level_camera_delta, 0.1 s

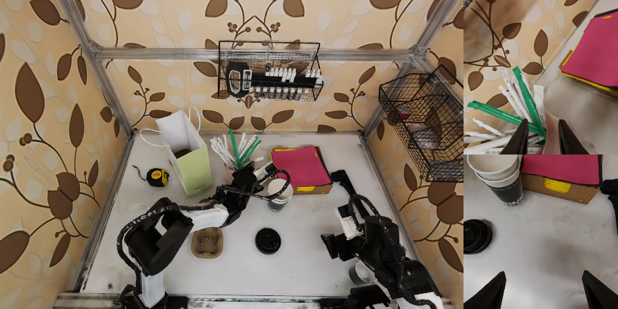R 321 742 280, -22 72 66, 95 0 32, 84. L 81 723 515, 34 28 90, 61 66 -44, 32. Camera 887, 0 78 62, 100 0 0

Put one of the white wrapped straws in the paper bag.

R500500500500500500499 L505507521505498489499
